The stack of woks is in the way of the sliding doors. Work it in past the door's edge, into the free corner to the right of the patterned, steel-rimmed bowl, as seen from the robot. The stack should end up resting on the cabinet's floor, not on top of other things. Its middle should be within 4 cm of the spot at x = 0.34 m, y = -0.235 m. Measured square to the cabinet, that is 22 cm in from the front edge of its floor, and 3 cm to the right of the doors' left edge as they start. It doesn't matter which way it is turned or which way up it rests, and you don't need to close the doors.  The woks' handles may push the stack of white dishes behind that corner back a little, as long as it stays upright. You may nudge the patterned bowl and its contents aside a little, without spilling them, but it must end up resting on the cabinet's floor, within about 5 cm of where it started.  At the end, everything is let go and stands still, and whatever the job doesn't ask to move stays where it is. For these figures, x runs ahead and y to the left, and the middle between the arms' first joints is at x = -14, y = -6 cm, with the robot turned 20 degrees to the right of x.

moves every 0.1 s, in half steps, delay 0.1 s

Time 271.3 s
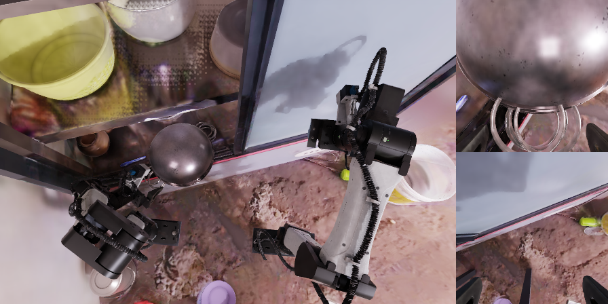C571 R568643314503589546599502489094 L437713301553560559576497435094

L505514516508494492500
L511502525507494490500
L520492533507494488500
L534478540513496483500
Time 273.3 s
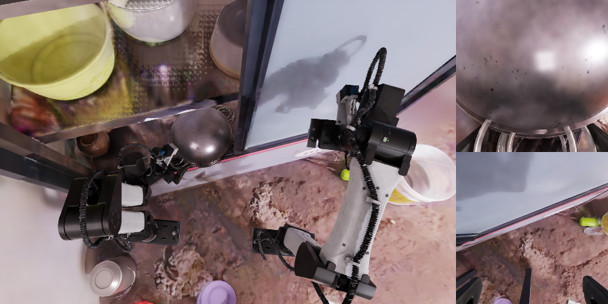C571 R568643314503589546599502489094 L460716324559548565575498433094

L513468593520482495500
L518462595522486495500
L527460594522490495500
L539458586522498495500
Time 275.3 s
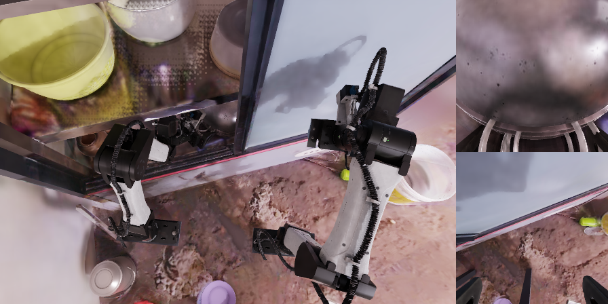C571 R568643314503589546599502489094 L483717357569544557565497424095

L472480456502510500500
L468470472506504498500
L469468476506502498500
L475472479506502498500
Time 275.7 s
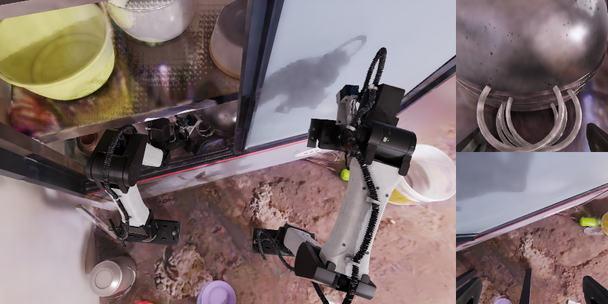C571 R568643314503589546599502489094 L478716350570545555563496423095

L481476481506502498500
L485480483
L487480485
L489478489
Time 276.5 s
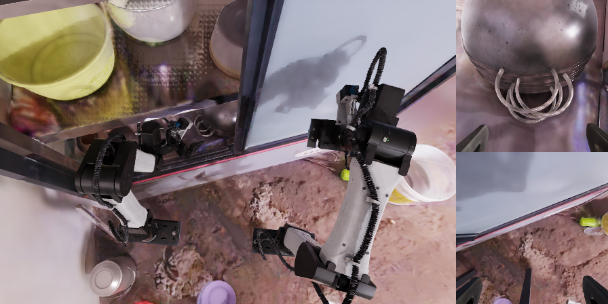C571 R568643314503589546599502489094 L472714346569544557565497424095

L500486496
L502486496
L502486496
L502486496
L502486496
L502486496
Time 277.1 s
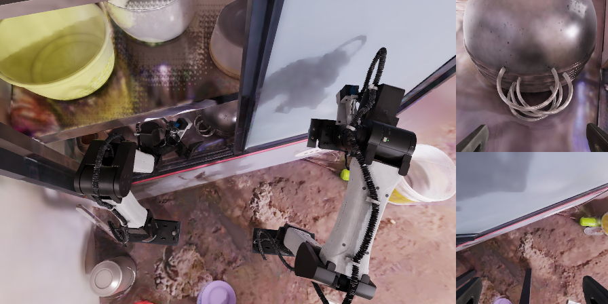C571 R568643314503589546599502489094 L472713346569544557565497424095

L500488498
L500494498
hold
hold
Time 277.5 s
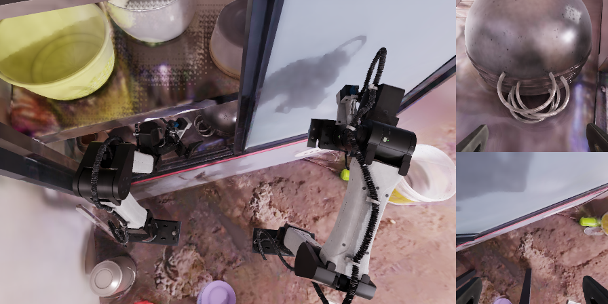C571 R568643314503589546599502489094 L472711346570542557564499423095

hold
hold
hold
hold
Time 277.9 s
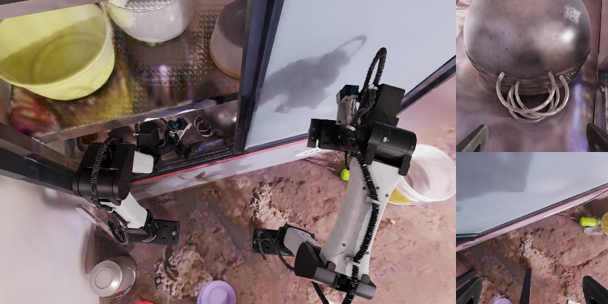C571 R568643314503589546599502489094 L472711346570542557564498423095

hold
hold
hold
hold
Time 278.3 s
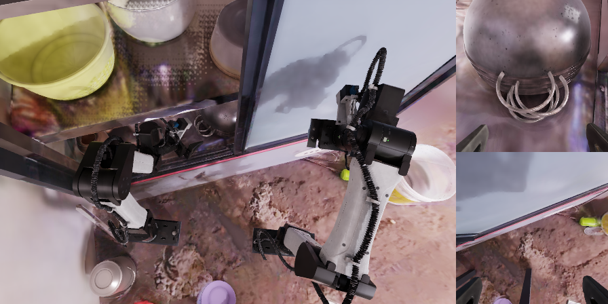C571 R568643314503589546599502489094 L472712346570542557564498423094

hold
hold
hold
hold
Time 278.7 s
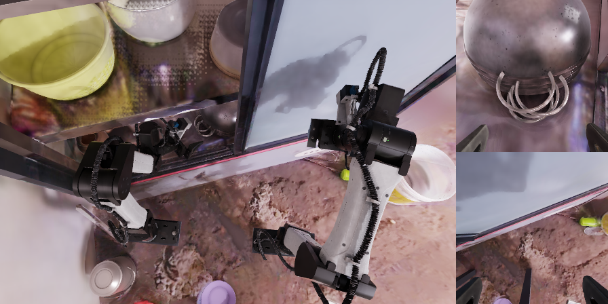C571 R568643314503589546599502489094 L472711346570542557564498423094

done
